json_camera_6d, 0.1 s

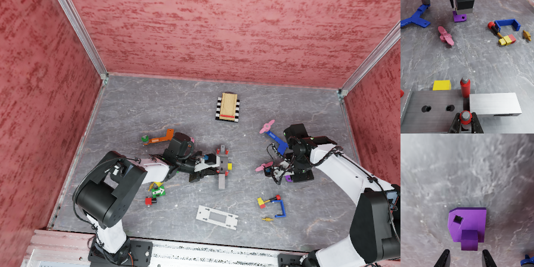R 354 147 810, 26 43 86, -9 -88 47, 31. L 56 141 808, 89 27 35, -8 88 -47, 11. Camera 827, 1 -47 -88
{"right": {"position": [0.354, 0.147, 0.810], "rotation": [-0.962, 0.203, 0.184, -0.095, -0.878, 0.470], "gripper": 0.031}, "left": {"position": [0.056, 0.141, 0.808], "rotation": [0.439, -0.389, -0.810, -0.083, 0.880, -0.467], "gripper": 0.011}}

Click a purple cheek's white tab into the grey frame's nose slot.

{"right": {"position": [0.360, 0.134, 0.785], "rotation": [-0.907, 0.222, 0.358, -0.046, -0.897, 0.440], "gripper": 0.032}, "left": {"position": [0.056, 0.141, 0.808], "rotation": [0.440, -0.388, -0.810, -0.082, 0.880, -0.467], "gripper": 0.000}}
